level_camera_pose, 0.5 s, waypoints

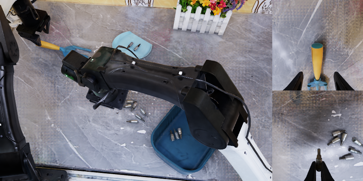R -78 652 370, 3 96 28, 95 6 -31, 9. L -349 667 645, 4 99 10, 32 -11 94, 55. Camera 726, -1 85 53, 100 1 0
R481663343503596528595506469009 L413667411504599510532489594055

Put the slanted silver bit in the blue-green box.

R496650333500596528598505482000 L413667411505599510532489594056
